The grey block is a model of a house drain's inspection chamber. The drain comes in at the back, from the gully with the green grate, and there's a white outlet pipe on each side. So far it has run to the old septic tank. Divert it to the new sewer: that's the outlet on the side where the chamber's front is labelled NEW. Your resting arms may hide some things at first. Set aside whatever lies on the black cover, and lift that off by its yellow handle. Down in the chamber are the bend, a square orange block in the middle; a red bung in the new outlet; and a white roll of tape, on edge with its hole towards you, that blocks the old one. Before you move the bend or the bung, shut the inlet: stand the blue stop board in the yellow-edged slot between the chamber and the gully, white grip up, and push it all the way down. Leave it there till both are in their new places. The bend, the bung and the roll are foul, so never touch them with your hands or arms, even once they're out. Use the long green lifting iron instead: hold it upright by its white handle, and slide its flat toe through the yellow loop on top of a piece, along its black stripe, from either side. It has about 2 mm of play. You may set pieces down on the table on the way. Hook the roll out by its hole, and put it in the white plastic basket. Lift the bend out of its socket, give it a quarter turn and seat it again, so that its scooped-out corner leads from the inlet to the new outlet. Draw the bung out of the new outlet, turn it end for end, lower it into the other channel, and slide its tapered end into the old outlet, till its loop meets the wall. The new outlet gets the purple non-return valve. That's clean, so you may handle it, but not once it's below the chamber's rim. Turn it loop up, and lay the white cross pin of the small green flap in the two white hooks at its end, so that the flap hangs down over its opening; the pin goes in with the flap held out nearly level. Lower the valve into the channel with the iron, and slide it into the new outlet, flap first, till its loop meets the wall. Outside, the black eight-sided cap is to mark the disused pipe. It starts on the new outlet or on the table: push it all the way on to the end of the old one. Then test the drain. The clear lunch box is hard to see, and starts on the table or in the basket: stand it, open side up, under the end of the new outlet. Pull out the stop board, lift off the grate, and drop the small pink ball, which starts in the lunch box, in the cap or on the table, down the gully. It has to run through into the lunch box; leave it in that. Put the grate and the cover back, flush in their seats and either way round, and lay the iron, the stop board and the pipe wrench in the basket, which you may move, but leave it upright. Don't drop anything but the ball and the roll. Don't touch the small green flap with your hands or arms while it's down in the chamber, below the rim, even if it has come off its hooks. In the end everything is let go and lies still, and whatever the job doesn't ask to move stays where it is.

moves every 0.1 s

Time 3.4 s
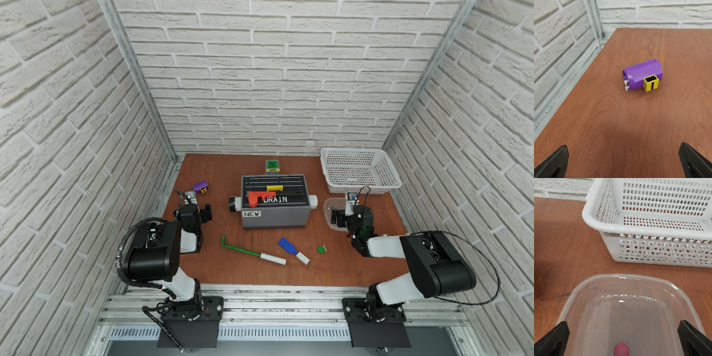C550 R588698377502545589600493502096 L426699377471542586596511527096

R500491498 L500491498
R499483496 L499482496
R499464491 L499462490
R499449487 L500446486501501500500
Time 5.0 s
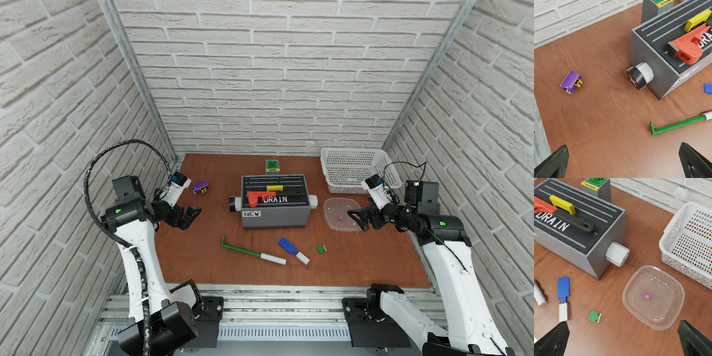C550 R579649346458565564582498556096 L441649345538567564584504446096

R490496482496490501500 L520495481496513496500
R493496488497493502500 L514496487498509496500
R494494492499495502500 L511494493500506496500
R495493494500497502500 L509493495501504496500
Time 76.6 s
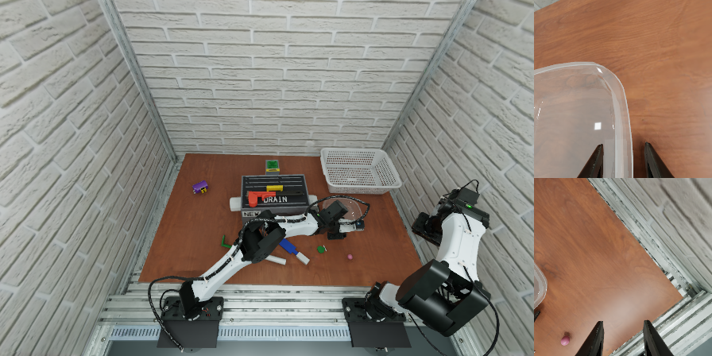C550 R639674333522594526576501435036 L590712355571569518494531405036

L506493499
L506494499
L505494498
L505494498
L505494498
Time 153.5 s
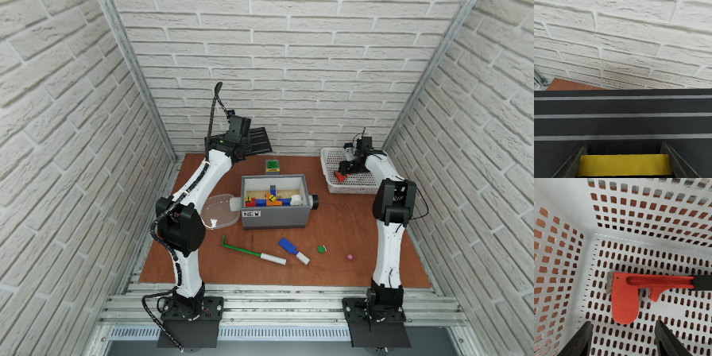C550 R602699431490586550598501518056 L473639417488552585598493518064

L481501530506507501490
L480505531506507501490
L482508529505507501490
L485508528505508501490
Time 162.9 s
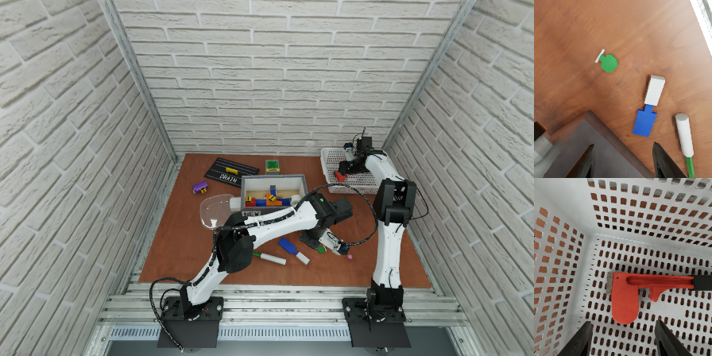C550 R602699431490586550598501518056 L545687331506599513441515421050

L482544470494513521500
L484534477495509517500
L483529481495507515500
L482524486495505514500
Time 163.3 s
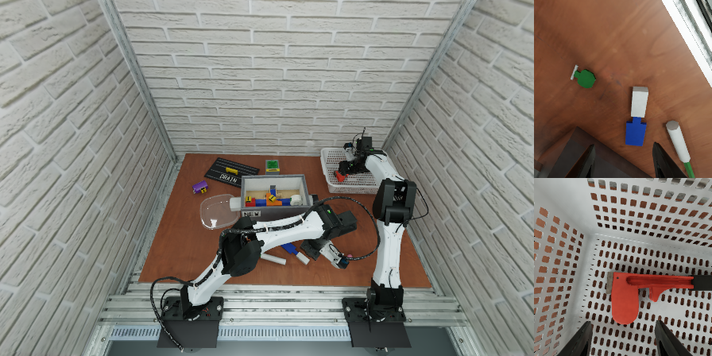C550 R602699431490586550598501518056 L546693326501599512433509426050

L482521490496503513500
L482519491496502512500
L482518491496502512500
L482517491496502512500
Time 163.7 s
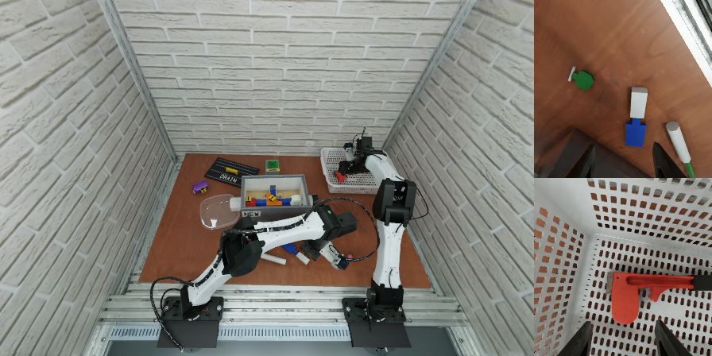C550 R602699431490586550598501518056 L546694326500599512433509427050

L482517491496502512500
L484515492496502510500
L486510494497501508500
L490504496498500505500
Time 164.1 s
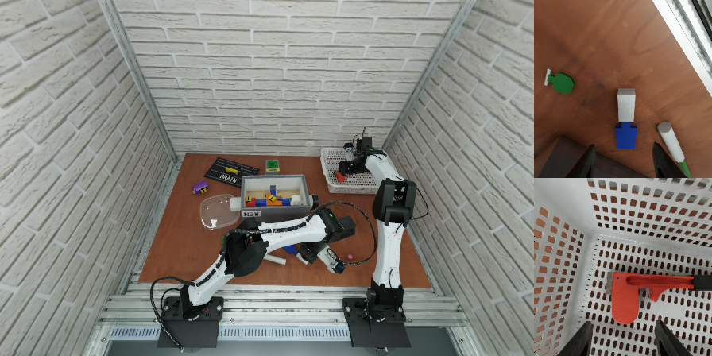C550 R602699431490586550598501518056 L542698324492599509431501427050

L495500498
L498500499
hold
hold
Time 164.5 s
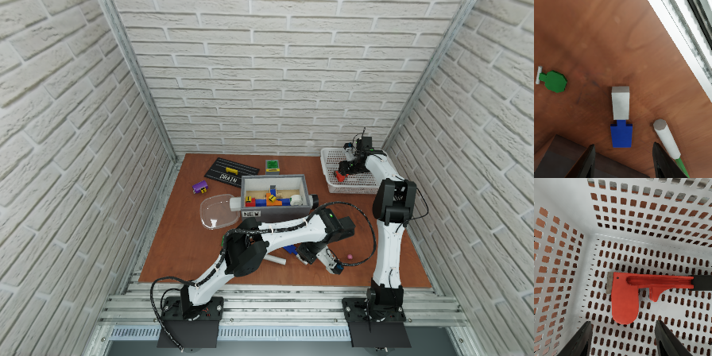C550 R602699431490586550598501518056 L541698324490599508431499427050

hold
L503506504501500498500
L506513507501499497500
L505524508501499497500
L506530510501499497500
L506531509501499497500
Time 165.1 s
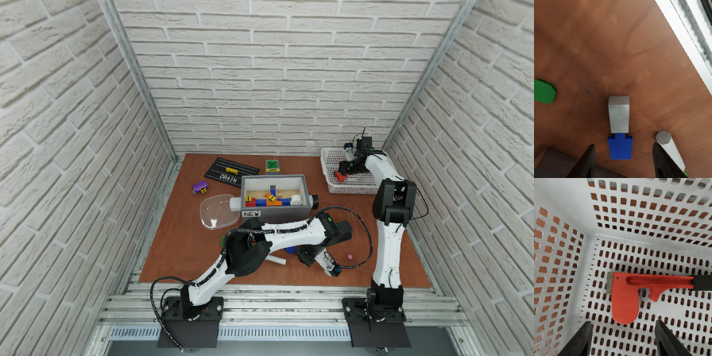C550 R602699431490586550598501518056 L541705324489599508431498428050

L507528509501499497500
L507524509501499496500
L507521507501499496500
L504518505501500497500
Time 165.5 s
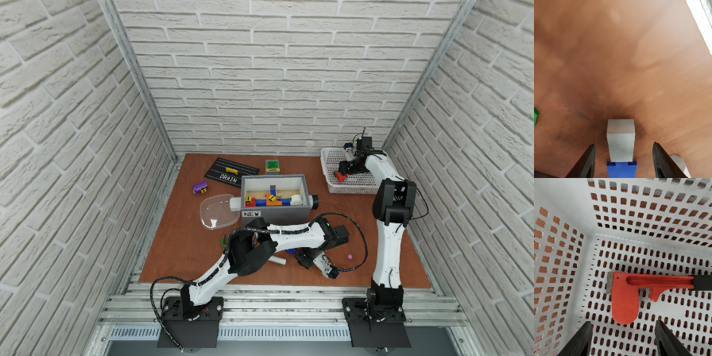C550 R602699431490586550598501518056 L541713324489599508431498427050

L501515504500500499500
L501509504
L502505504
L502502504
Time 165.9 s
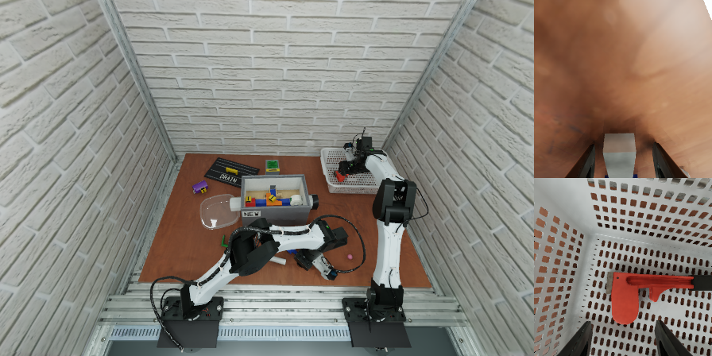C550 R602699431490586550598501518056 L541716324489599508431498428050

L502501504
L501501504
L501501504
L501501504
L501500503
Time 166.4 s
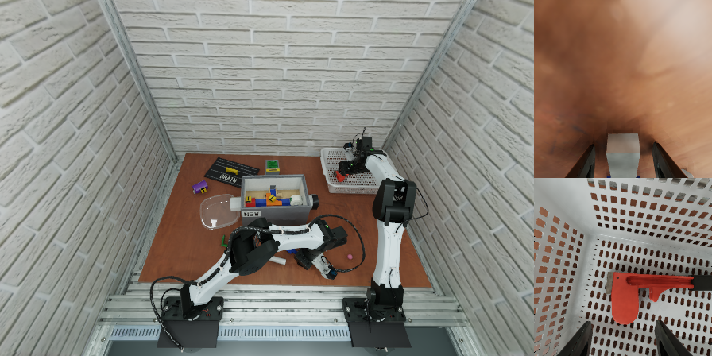C550 R602699431490586550598501518056 L541716325490599508431499427050

hold
hold
hold
hold
L500500499500500500460
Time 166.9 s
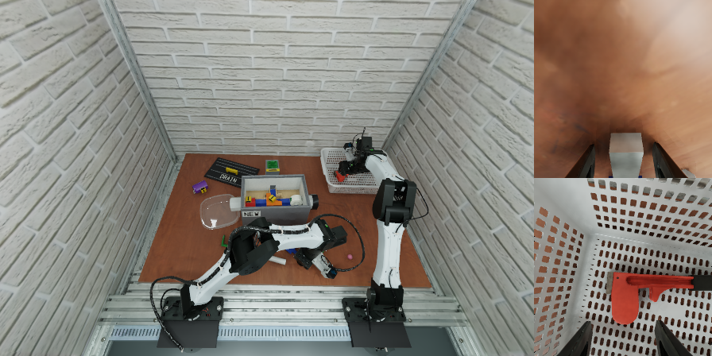C550 R602699431490586550598501518056 L541716325490599508431499427040

L500500499500500500460
L500500499500500500479
L500500499500500500488
L500500499500500500488
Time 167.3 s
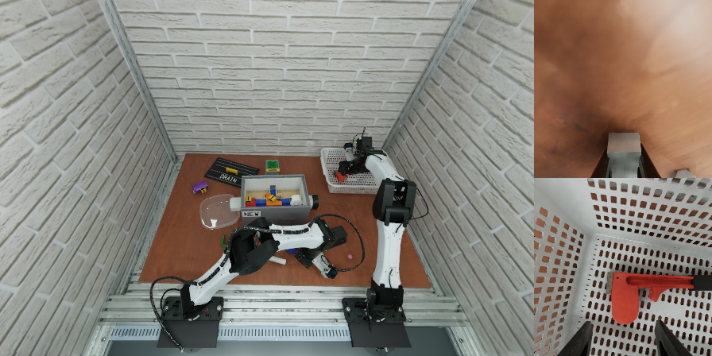C550 R602699431490586550598501518056 L541716325490599508431499427022

L500500499500500500488
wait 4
R489496502503496502500 L503478500501500497490
R479492504506493505500 L506457500502500495490
R473483505509490507500 L503438498502499494490
R468469506512488507500 L502420497503499493490
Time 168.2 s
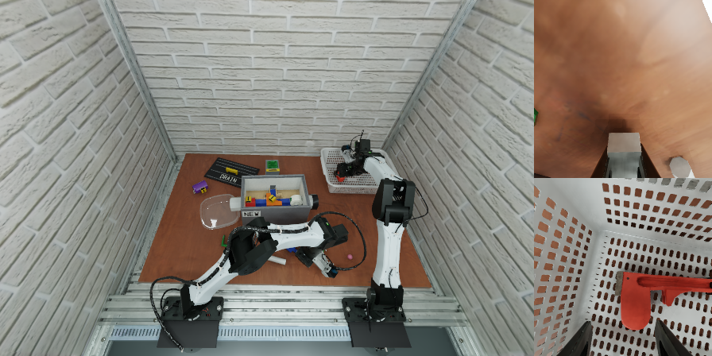C550 R598702431484585550597505522056 L541710325490599508431499427022

R466454507516487508500 L489417497503497494490
R466443507518486508500 L475424495503496496490
R467439505519486508500 L469438496503494497490
R468441504519486508500 L471448498504494497490
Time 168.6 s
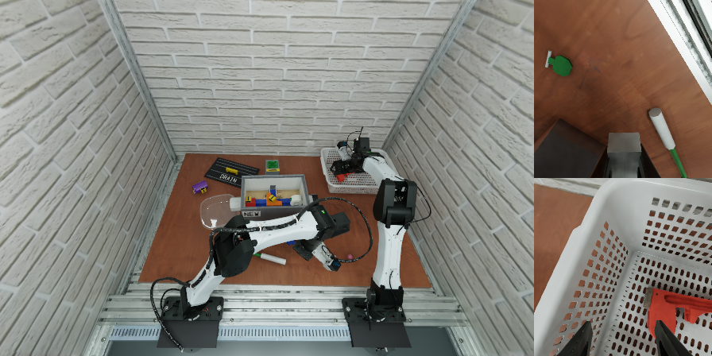C550 R589694432472578556594510534056 L537690324496599510433505426022

R466447500518486508500 L475452502506492496490
R465450498518485508500 L477453507507490494490
R465451496518484508500 L480452512509488491490
R465450495519484508500 L482452515510487489490
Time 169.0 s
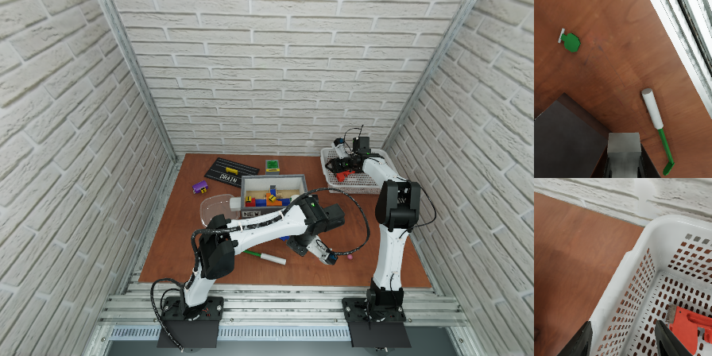C550 R580687430459569560588513546056 L532679325501599514440512421022

R465450493519483508500 L487451518512486486490
R464450490520483508500 L490451521513484484490
R464452488520482508500 L490451523514482483490
R464454485520482508500 L491451526515481482490
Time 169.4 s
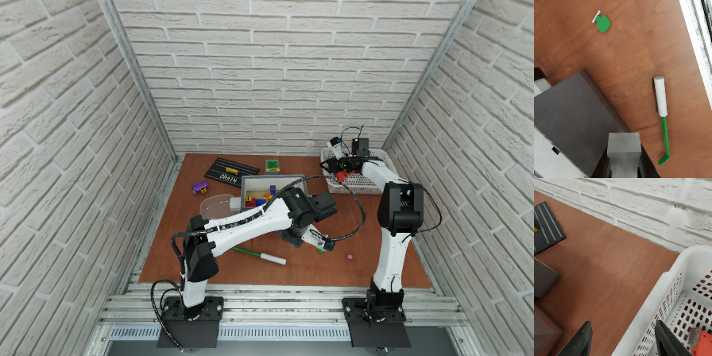C550 R571680427445558560579513560056 L528668329509597524453526415022

R464456483521481508500 L493452527515480481490
R465458480520481508500 L494453527515480481490
R466461478520481508500 L494451530515478479490
R467462476520481508500 L494449532516477477490
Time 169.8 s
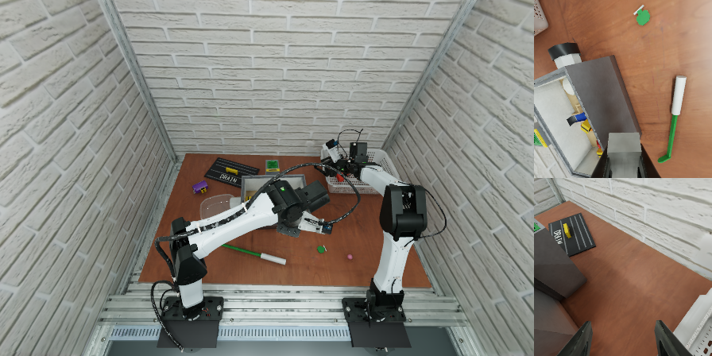C550 R562677421432546557568511573056 L525658336517592536474540412022

R470465474520481508500 L494447533517476475490
R472467473519482507500 L495447533517476474490
R480467480517486505500 L495447534517476473490
R487466487514491504500 L495446536517475472490
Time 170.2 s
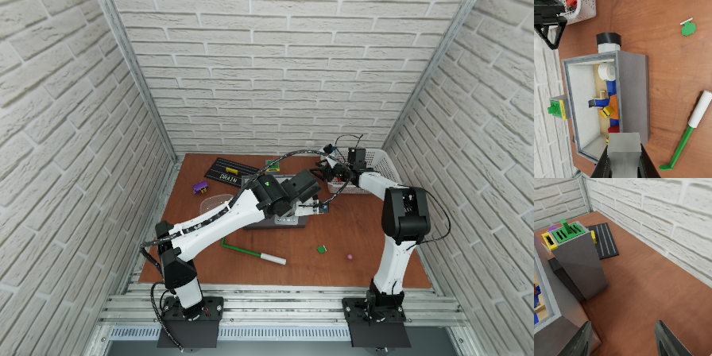C550 R556674414422537551557507582056 L523648344524583551500552415022

R493467493512494502500 L495445537517474471490
R495472495509496502500 L494443537517474470490
R496477495507497501500 L493443536517474469490
R497479495506497501500 L492443535518475469490
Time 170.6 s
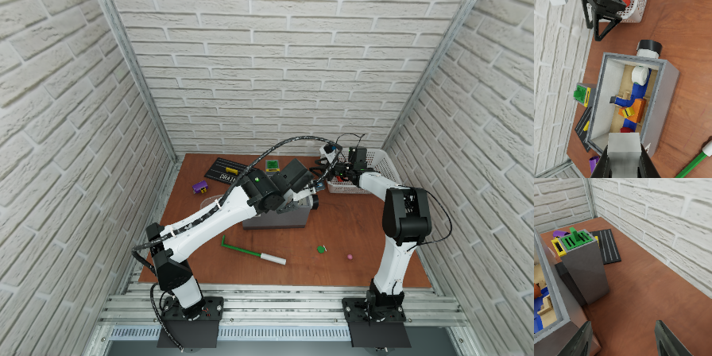C550 R555672414421534550555504584056 L521640353526572564530557424022

R497480495506498501500 L491441536518474467490
R497480495506498501500 L490440538519473465490
R497482496505498501500 L488440539519473463490
R497488498504498500500 L487442537519473463490
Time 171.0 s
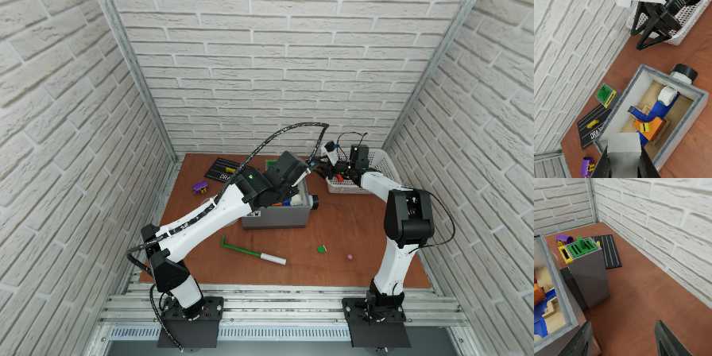C550 R554667413419531551554501584056 L519632363525558577559555440022

R498496499 L490450538519474465490
L493456540518474466490
L491460541518474465490
L490464543519474464490
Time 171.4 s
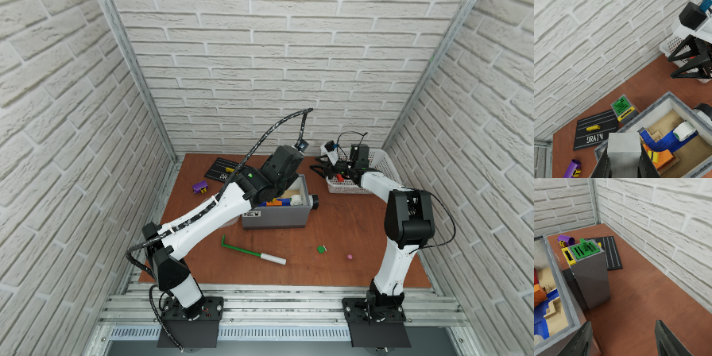C550 R554666413419530550553500585056 L517627374518544588582542462022

L490472542518475464490
L490476541519476464490
L490481538519477465490
L490485537519478466490
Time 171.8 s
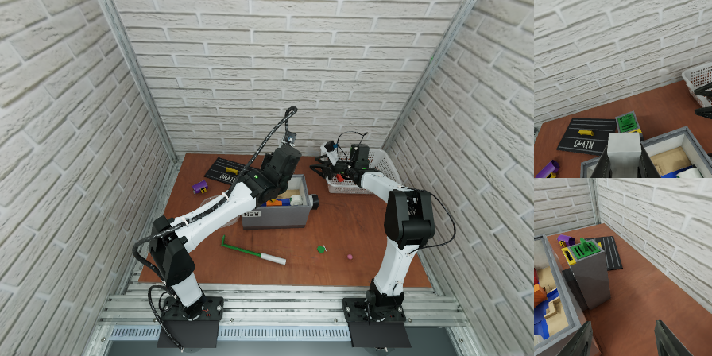C550 R554666413419530550553499585056 L515630385508531595596523484022

L493480542518482469490
L495475548518486470490
L494472550516490477490
L494467549515494483490
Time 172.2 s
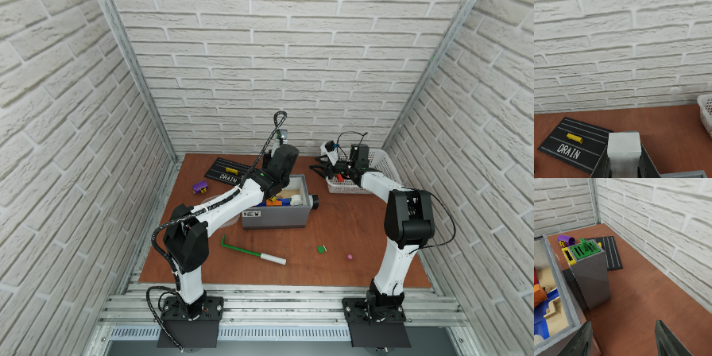C550 R554666413419530550553500585056 L513636400499525597600509499022

L497475536513496488490
L499489524510498491490
L501495512508499493490
L502497507507500494490
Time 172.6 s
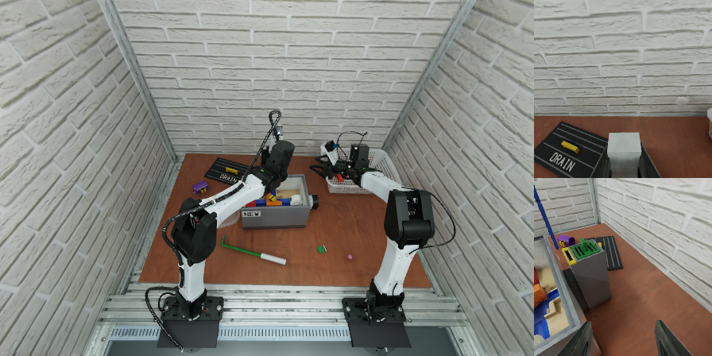C550 R554666413419530550553500585056 L511639407497523597600505502022

L502491504507500494490
L502484504507499494490
R500502501 L502479503508499494490
L502478503508499494490
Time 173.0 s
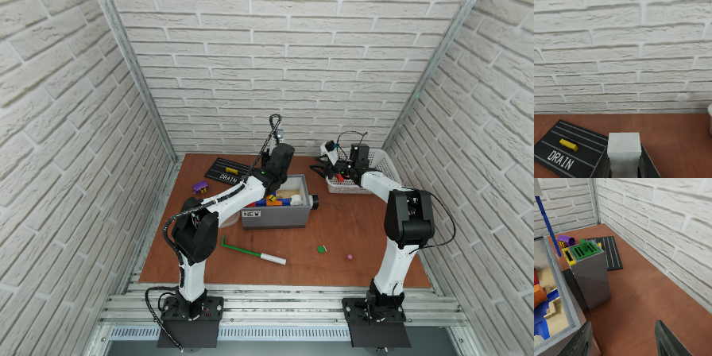C550 R554666413419530550553500585056 L512641407497523597600506502022

R500502501 L501478503508499494490
R501502501 L501479503507499494490
R500502501 L500481503506499495490
R500502501 L500484502505499496490
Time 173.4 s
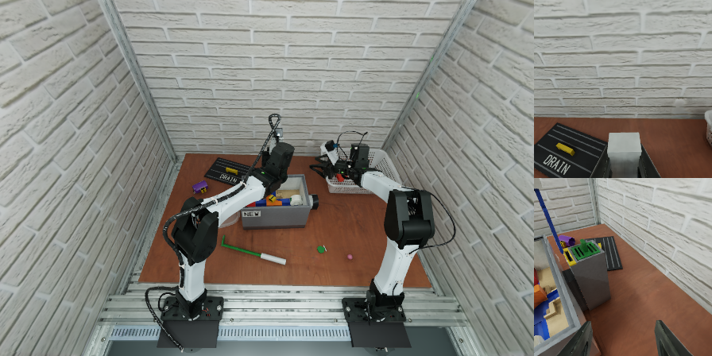C550 R554666413419530550553499585056 L512639408498520598600503502022

R500502500 L500487502504499497490
R500502500 L500489501503499498490
R500502500 L499492501
R501502500 L499496500
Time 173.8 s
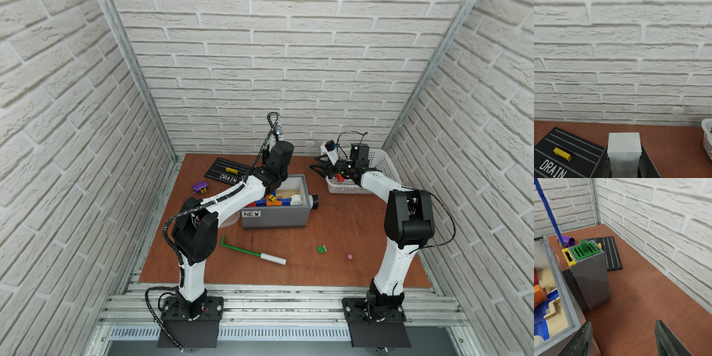C550 R554666413419530550553499585056 L512636408497517599600500503022

R500502500
R500502500
R501502500
R500502500
R500502500
R500502500 L504511501498501502490
R501502500 L507522503496501503490
R501502500 L507521503496501503490
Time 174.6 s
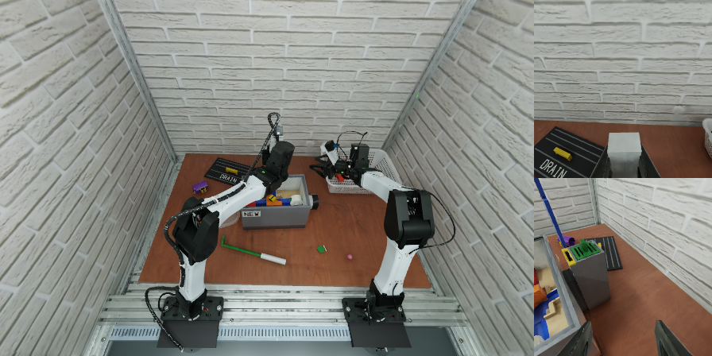C550 R554666413419530550553500585056 L513638409497518598600501503022

L506517502497501503490
L503508500
L502502498
L502502498
L502502498
L502502498
L502502498
